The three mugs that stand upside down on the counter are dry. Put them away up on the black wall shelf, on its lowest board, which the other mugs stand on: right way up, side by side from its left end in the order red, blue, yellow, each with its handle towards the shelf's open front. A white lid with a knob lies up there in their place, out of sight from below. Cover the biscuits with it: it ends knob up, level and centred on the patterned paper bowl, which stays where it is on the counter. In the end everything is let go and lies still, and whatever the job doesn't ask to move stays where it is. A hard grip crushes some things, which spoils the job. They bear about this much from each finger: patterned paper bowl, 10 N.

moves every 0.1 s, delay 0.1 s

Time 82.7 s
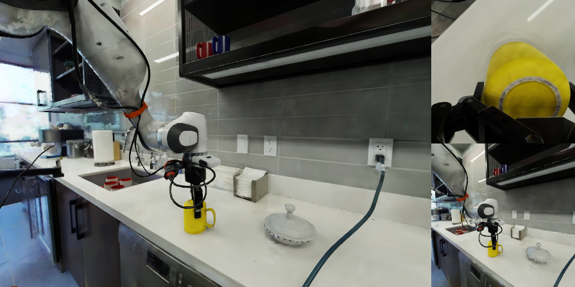C505 R479578396501600500477500597089e416448318

R499500500499499501460
R499500499499499501460
R499500499499500501460
R499500499500500501460
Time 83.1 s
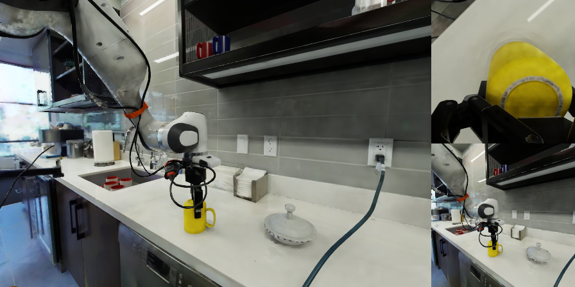C505 R479578396500600500477500597082e417448318

R499500499500499501460
hold
hold
hold
hold
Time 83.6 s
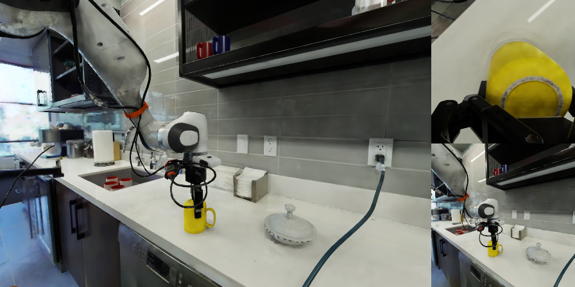C505 R479578396500600500476500597082e417448318

hold
hold
R498493500500504500490
R498486500500507500490
